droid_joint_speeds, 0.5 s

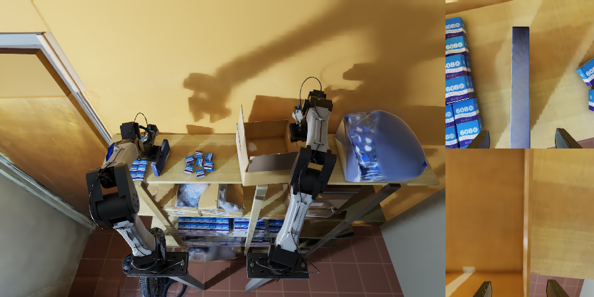R joints -16 130 125 -76 -4 -21, 463 -330 174, 17 3 -98, 10 -99 -2, 45. L joints 15 104 70 -29 13 24, 425 282 127, 48 -10 -87, -21 -98 0, 54. Camera -113 -43 968, 56 3 -83, 2 -100 -2

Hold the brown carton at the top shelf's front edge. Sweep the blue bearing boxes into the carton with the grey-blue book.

[0.00, 0.00, -0.01, 0.01, 0.00, 0.00, 0.52, 0.00, 0.00, 0.00, 0.00, 0.00, -0.01, 0.42]
